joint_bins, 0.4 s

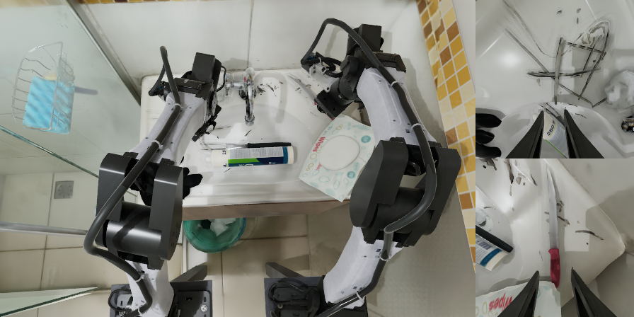R joints -9 126 99 -51 -4 -51, 465 -232 50, 22 5 -97, 66 -75 11, 44. L joints -14 122 87 -46 -9 -64, 427 96 24, 19 12 -97, 78 -62 7, 27. Camera 136 12 769, 26 -2 -97, -4 -100 1

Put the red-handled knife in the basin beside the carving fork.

128 135 119 144 128 128 119 128 135 120 143 128 128 71
